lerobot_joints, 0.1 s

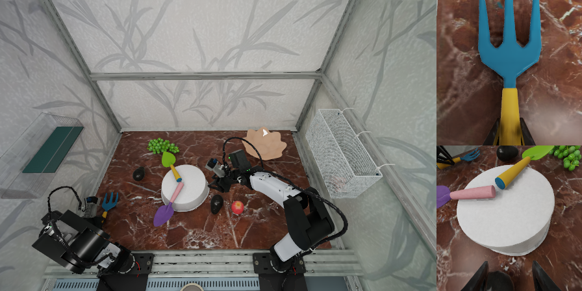R joints 27 90 55 -17 -36 -27, 296 -35 132, 17 77 -62, 94 -32 -14, 48. L joints 64 75 28 -29 28 59, 164 461 23, 50 -2 -86, 3 -100 4, 20. Camera -126 -63 886, 64 0 -76, 0 -100 0
{"right_j1.pos": 27.2, "right_j2.pos": 90.0, "right_j3.pos": 55.3, "right_j4.pos": -17.1, "right_j5.pos": -36.4, "right_j6.pos": -27.0, "right_grip.pos": 51, "left_j1.pos": 63.7, "left_j2.pos": 75.1, "left_j3.pos": 28.1, "left_j4.pos": -29.4, "left_j5.pos": 27.8, "left_j6.pos": 58.6, "left_grip.pos": 22}

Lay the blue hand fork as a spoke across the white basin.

{"right_j1.pos": 23.4, "right_j2.pos": 85.0, "right_j3.pos": 50.5, "right_j4.pos": -4.4, "right_j5.pos": -37.0, "right_j6.pos": -13.0, "right_grip.pos": 49, "left_j1.pos": 58.4, "left_j2.pos": 66.6, "left_j3.pos": 31.4, "left_j4.pos": -40.2, "left_j5.pos": 27.3, "left_j6.pos": 57.6, "left_grip.pos": 10}
